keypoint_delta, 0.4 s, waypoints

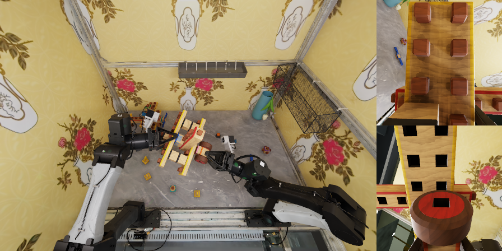R 64 542 307, -90 -35 25, -25 90 37, 31. L -67 476 341, 96 18 23, 26 -89 -36, 63. Camera 882, -1 76 65, 100 2 0

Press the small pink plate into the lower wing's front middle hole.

R496499502493527512508472489 L500500500490536514511462484
